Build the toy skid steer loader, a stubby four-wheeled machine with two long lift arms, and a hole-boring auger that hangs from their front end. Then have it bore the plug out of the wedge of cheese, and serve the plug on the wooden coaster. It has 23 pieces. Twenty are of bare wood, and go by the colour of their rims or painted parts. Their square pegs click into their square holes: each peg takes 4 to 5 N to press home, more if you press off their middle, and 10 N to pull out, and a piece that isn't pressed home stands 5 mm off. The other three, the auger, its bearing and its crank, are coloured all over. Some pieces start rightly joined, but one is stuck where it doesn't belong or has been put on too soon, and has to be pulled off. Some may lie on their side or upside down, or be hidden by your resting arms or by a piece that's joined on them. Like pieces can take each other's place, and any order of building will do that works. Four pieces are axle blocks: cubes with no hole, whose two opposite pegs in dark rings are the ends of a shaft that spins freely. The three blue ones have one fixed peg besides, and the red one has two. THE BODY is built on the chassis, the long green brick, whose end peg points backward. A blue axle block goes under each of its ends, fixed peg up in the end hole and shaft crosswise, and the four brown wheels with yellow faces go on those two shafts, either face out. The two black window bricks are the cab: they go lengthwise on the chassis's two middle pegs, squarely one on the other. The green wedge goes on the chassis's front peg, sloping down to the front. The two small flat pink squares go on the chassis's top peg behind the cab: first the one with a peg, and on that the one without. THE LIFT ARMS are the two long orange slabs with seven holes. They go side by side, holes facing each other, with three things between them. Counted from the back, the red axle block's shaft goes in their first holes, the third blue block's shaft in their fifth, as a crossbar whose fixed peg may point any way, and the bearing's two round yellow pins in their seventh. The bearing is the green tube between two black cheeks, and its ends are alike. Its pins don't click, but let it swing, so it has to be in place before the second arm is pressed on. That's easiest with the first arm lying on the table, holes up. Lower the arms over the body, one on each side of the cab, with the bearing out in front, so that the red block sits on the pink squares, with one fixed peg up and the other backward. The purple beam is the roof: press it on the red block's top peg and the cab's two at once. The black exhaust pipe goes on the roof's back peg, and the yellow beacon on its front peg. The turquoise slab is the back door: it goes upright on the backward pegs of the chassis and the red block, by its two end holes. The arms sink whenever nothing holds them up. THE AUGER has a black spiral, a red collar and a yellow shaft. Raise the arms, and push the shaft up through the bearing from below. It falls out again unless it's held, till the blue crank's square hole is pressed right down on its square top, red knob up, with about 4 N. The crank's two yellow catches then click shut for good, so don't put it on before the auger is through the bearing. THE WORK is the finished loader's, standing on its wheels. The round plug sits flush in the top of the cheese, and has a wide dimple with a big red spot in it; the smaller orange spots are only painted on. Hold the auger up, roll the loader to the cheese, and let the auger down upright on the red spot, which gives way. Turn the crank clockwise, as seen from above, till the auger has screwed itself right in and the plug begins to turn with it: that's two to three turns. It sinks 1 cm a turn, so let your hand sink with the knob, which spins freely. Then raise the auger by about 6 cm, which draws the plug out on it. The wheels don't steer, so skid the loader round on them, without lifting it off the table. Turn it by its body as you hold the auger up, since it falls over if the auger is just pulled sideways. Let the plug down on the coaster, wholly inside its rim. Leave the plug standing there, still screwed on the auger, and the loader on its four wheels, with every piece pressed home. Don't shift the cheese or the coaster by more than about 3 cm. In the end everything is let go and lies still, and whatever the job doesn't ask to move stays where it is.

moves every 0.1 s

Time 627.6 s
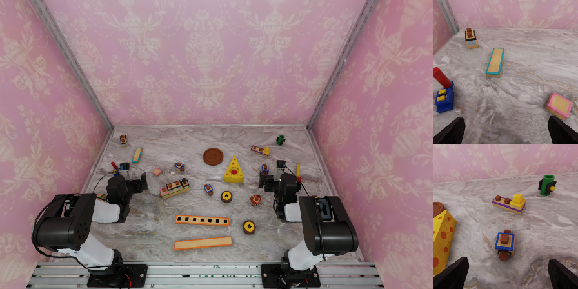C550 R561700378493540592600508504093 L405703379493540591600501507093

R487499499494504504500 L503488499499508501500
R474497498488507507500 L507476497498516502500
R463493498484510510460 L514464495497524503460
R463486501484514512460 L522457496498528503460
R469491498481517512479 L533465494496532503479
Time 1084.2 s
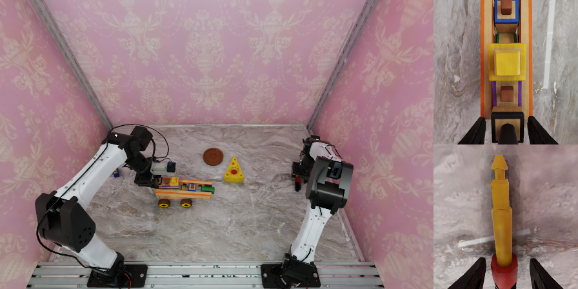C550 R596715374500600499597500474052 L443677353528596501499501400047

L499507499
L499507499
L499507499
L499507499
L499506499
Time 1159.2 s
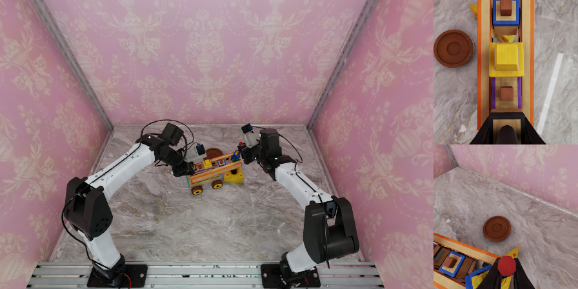C550 R524668390451551571582501557014 L476679367548587514530499405031

R499504502 L498504501500496502500
R499506502 L497504502500497502500
R499508501 L497504502500497502500
R500507501 L498504501500498502500
R498502499 L499504500
R498502499 L498504500
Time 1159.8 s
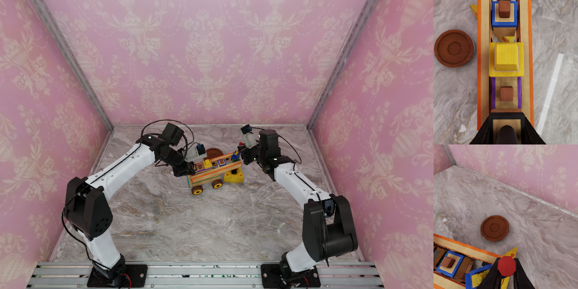C550 R524670391452551572583499556014 L476679367548587515531499405031

R498502498 L498504500
R498502498 L498504500
R498502498 L498504500
R498502498 L498504500499500502490
R498502498 L498504500
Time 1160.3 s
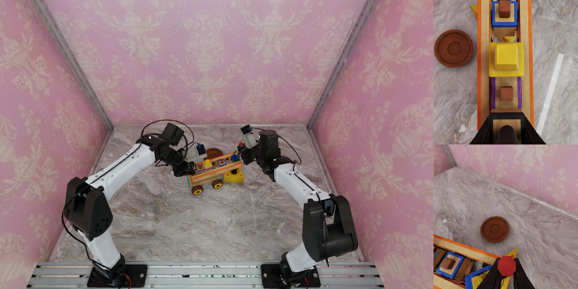C550 R524670391451549572583499556014 L476679367547587515531500405031

R499502498 L498504500499500501504
R499502498 L498504500
R500502498 L498504500
R500502498 L498504500
R500502498 L498504500
R500502498 L498504500
R500502498 L498504500
R500502499499500500514 L498504500
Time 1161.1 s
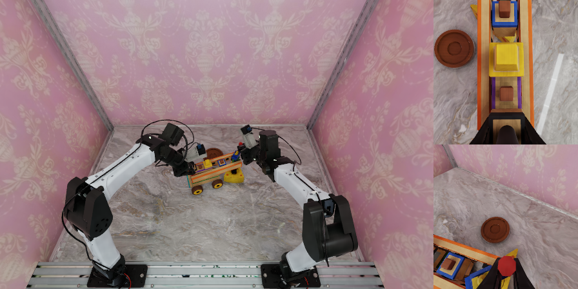C550 R524670391451549572583499556015 L476679367547587515531500405031

R501501500 L498504500
L498504500
R498497500500499501494 L498504500
R497497500500498501494 L498504500
R497497500 L498504500
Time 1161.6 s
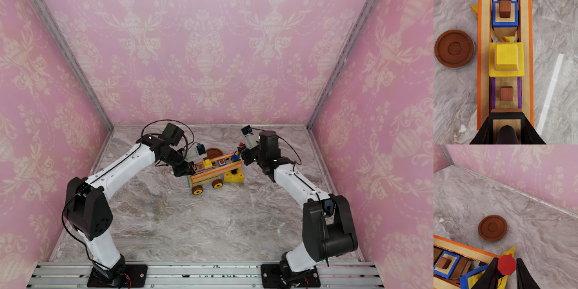C550 R525671391453550573584498555021 L476679367548587515531499405031

R497497500 L498504499
R497497500 L498504499
R497496500 L498504499
R497492500 L498504499
R498487500 L498504499
R497487500 L498504499
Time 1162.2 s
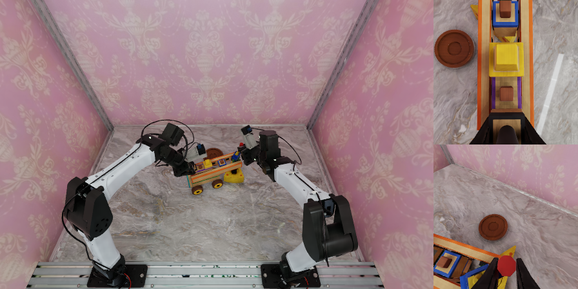C550 R525671391453552572583499555021 L476679367548587515531499405031

R497487501 L498504500
R497487502502499502500 L498504499
R497487502503499502500 L498504499
R497487502503499502500 L498504499
R497487502503499502500 L498504499
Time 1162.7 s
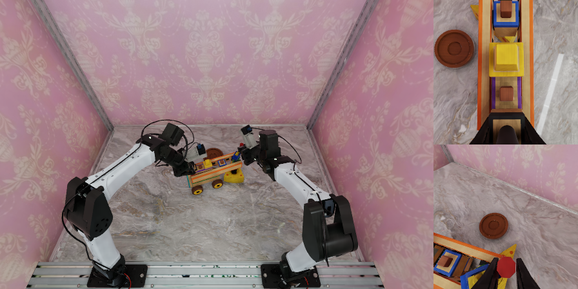C550 R525671390453553571583499555021 L476679367548587515531499405031

R497487502503499502500 L498504499
R497487503503499502500 L498504500
R497487503504499502500 L498504499
R498488503504499502500 L498504499
R498488504504500502500 L498504500
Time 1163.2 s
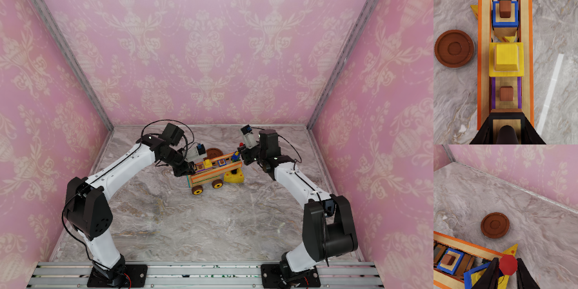C550 R525670390453553570583500556021 L476679367548587515531500405031

R499489504504500501500 L498504499
R499489504504500501500 L498504499
R499489504504500501500 L498504499
R499490504504500501500 L498504499
R500490503504500501500 L498504499
R500491503504501501500 L498504500
R500492503503501501500 L498504500
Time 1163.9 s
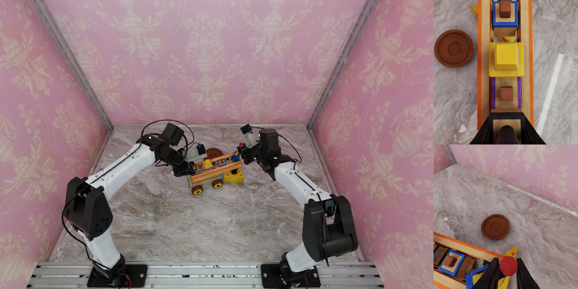C550 R524669390452552571582500557021 L476679367548587515531500405031

R500494502 L498504499
R501496501 L498504499
R501497501 L498504499
R501498500 L498504499
R501499500 L498504499
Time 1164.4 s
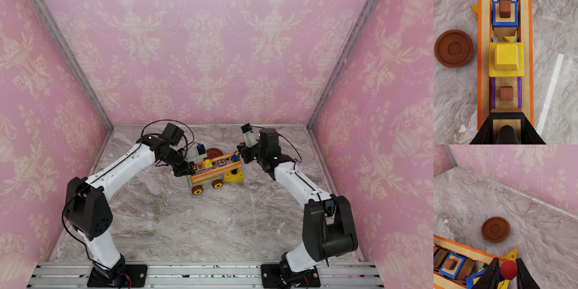C550 R524668391451550571583500556021 L476679367548587515531500405031

R501499500 L498504499499500502490
L498504499
L498504499499500502504
R502499500 L498504499
R502499500 L498504500
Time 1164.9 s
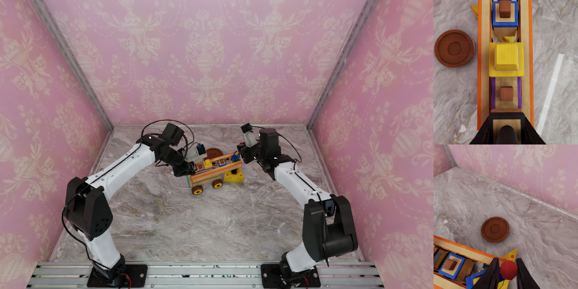C550 R524668391452550572583500556021 L476679367548587515531500405031

L498504499
L498504499
L498504499
L498504499
R500501500500500500485 L498504499
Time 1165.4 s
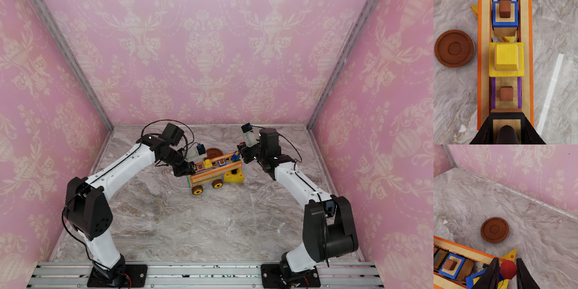C550 R524668391452550572583499556021 L476679367548587515531500405031

R500501500500500500485 L498504499
R500501499500500500492 L498504499
R500502499500500499492 L498504499
R500502499500500499492 L498504499
L498504499
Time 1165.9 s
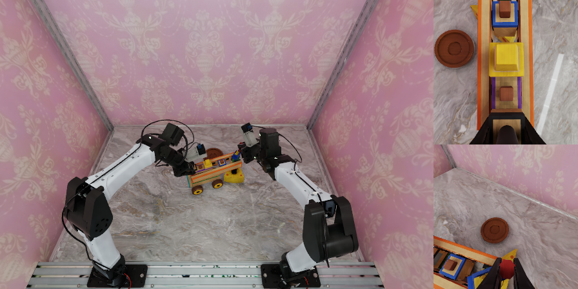C550 R524667391452550572583499556014 L476679367548587515531500405031

L498504499
R502500495499500500490 L498504499
R504497491 L497504498499501501500
R506498488 L498504498
R507499487 L498504498
R505501486 L498504498499501501490
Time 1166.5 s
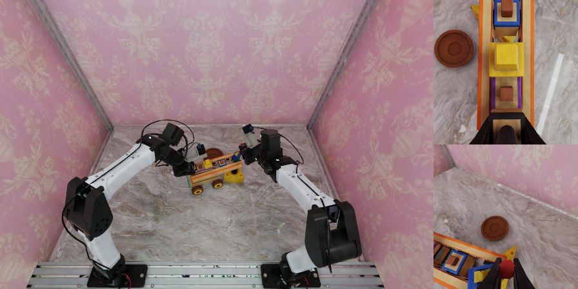C550 R525667388453550573584499555014 L476679367548587515531500405031

R503502485 L498504498499501501504
R501502484498498501490 L498504498
R499502483498497501490 L497504498
R497501484499496502490 L497504498499501501490
R496501485499496502490 L498504498
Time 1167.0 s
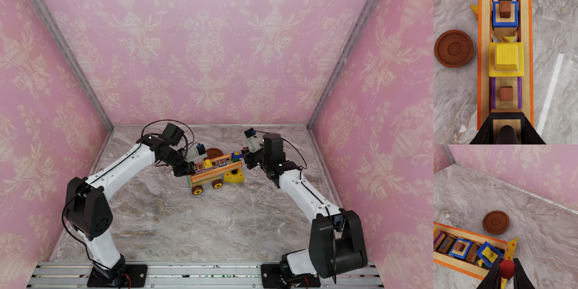C550 R527667383454552572584499554014 L476679367548587515531500405031

R493499486500496502490 L498504498499501501504
R491499486500495502490 L497504498
R489499487500495501490 L497504498
R488499488500494501490 L498504498
R487499489500494502490 L498504498
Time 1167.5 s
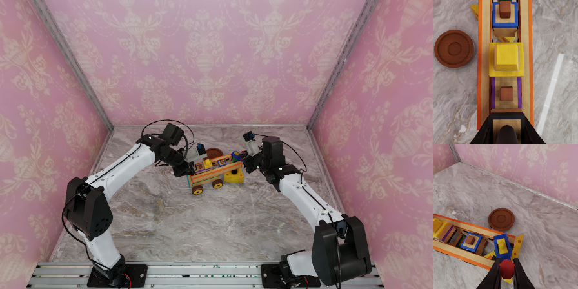C550 R525668379452552570582499557014 L476679367548587515531500405031

R486499490501494502490 L497504498
R484499491501493502490 L497504498
R483499493501493502490 L498504498
R487498495501494502490 L498504498
R487498496501495502490 L498504498
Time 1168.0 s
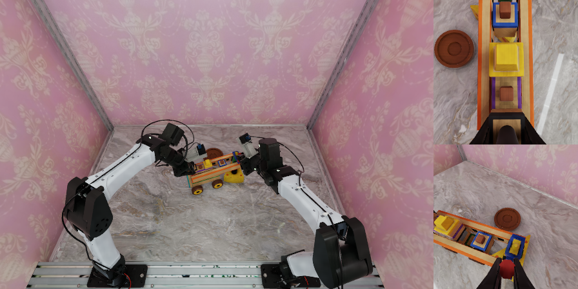C550 R522668377449552569580499560014 L476679367548587515531500405031

R486498498501495502490 L497504498
R486498498501495502490 L498504498
R486498500501495502490 L498504498
R486498502501495502490 L497504498
R486498504501495502490 L498504498
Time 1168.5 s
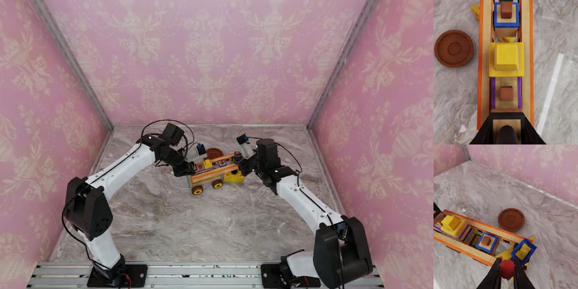C550 R519668376447552567579499562014 L476679367548587515531500405031

R488498504501496502490 L498504498
R489498504501496502490 L498504498499501501490
R490497504501496502490 L497504498
R491497504501496502490 L497504498499501501504
R491497504501496502490 L498504498
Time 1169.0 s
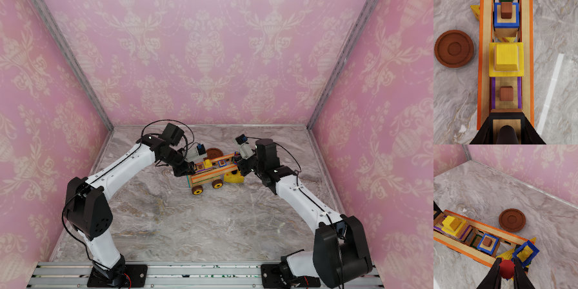C550 R518668376447552567578499562014 L476679367548587515531500405031

R491497504501496502490 L498504498
R491497503501497502490 L497504498
R493497501501497501490 L497504498
R496497500 L498504498
R498497500 L498504498
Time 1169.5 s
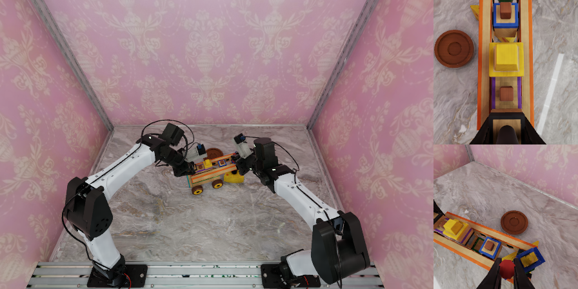C550 R516668377445552566577500564014 L476679367548587515531500405031

R498497500 L497504498
R499497500 L497504498
R499498500 L497504498
R500498500 L497504498
L498504498
L498504498
R500498501 L497504498
L497504498
L498504498
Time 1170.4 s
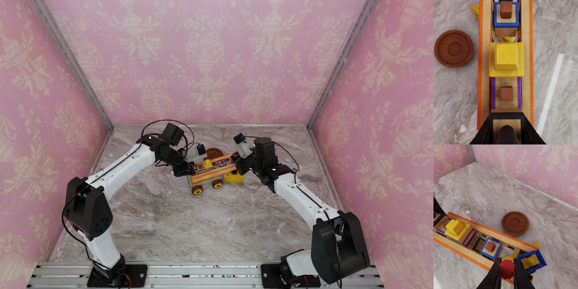C550 R516668377444551565576500565014 L476679367548587515531500405031

L497504498
L497504498
L498504498499501501490
R497500502 L497504498499501501504
R494500504500499501490 L496504497
R492500507 L496504497
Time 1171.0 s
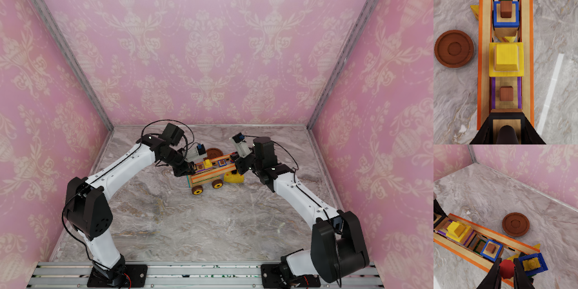C550 R515667378444551565576500565014 L476679367548587515531500405031

R491502509 L496504497499501501490
R491502509 L496504497
R492501510 L496504497499501501504
R494501511 L496504497
R495501512 L496504497
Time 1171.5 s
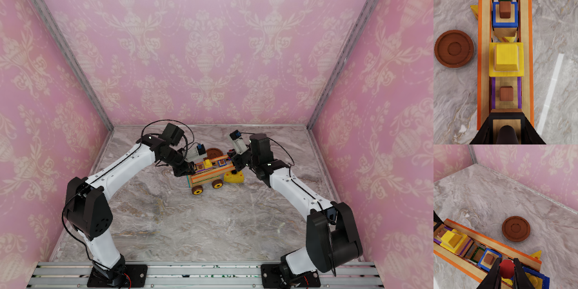C550 R512668382443551565575500566014 L476679367548587515531500405031

R497501512 L496504497
R498501512500502500490 L496504497
R500501513 L496504497
R502501513500503500490 L496504497
R505502514500504501490 L496504497
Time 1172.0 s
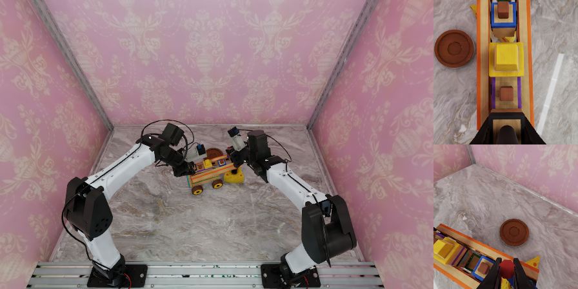C550 R511668386443551565575500566014 L476679367547587515531500405031

R508502514500505501490 L496504497
R511501514500505501490 L496504497
R513500515500506501490 L496504497
R514499514500506501490 L496504498
R516499513500506501490 L496504497
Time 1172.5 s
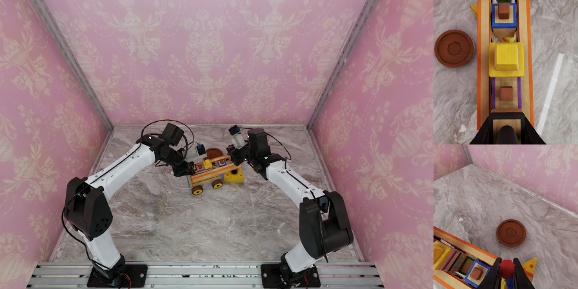C550 R512669388444551565576500565014 L476679367547587515531500405031

R514500511501506501490 L496504497
R515500509500506501490 L496504497
R515501508500506500490 L496504497
R516501508500506500490 L496504497499501501490
R518502508500506500490 L496504497499501501504
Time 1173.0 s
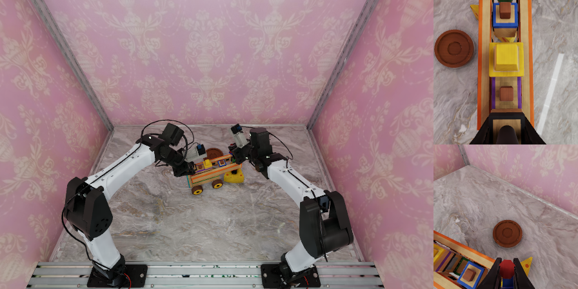C550 R514668390446551567577500563014 L476679367547587515531500405031

R519502507500507500490 L496504497
R520503506499507500490 L496504497
R517504504499506500490 L496504497
R514504503499505500490 L496504497499501501490
R512504502499505500490 L496504497
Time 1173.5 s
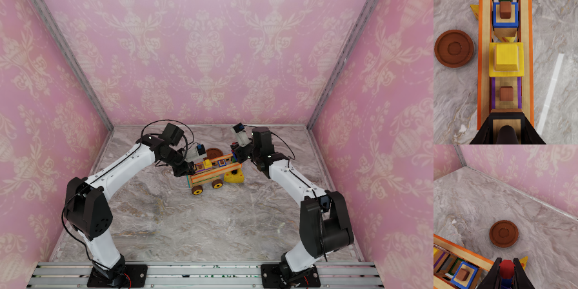C550 R517668391447550568579500562014 L476679367547587515531500405031

R512504502499505500490 L496504497499501501504
R512504502499505500490 L496504497
R512504502499505500490 L496504497
R511504501499504500490 L496504497
R509504500499504500490 L496504497
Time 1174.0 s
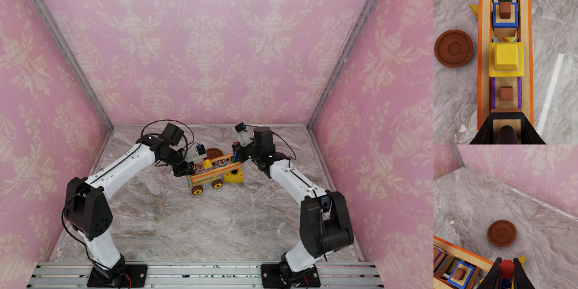C550 R518668392448550569580500560014 L476679367547587515531500405031

R506504499 L496504497
R503502499 L496504497
L496504497
R500499498 L496504497
R499498498 L496504497
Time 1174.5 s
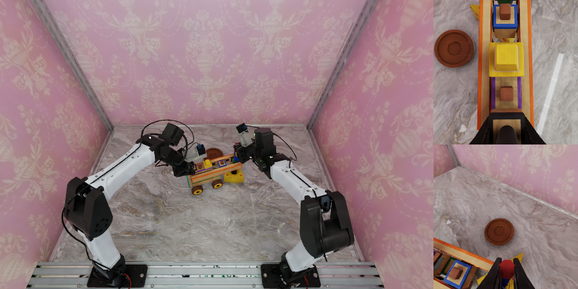C550 R520669392450551570581500558014 L476679367547587515531500405031

R499499498 L496504497
R499499498 L496504497
R499499498 L496504497
R499499499 L496504498
R498500499 L496504497
